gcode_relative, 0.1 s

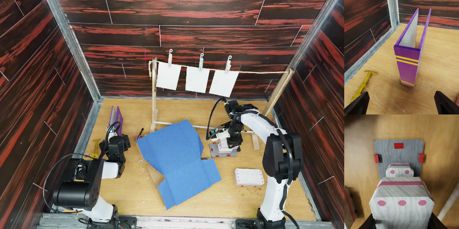R 378 -226 79, -1 0 -100, 100 5 -1, 57. L 376 367 87, 82 41 -41, 42 -91 -7, 91. Camera -101 53 893, 63 2 -78, 3 -100 0

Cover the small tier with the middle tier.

T1 G91 G1 X0.1 Y0.4 Z-0.8 A-0.1 B-0.2 C-0.1 S53.7
T2 G91 G1 X0.0 Y0.0 Z0.0 A0.0 B0.0 C0.0 S91.4
